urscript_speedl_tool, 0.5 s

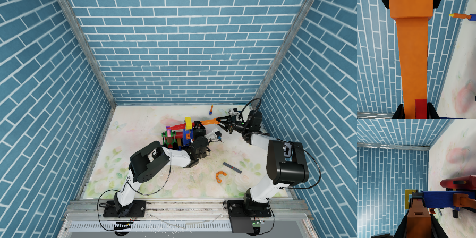R 220 641 520, -91 10 40, 12 99 2, 24. L 111 655 508, 4 -2 100, 13 99 2, 28. Camera 861, 0 77 64, 100 1 0

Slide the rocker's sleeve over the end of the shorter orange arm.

speedl(in_tool([0.000, 0.000, 0.000, 0.00, 0.00, 0.00]), a=5) # right
rq_move(255) # right
speedl(in_tool([0.023, 0.001, 0.003, 0.00, 0.00, 0.00]), a=5) # left
rq_move(188) # left
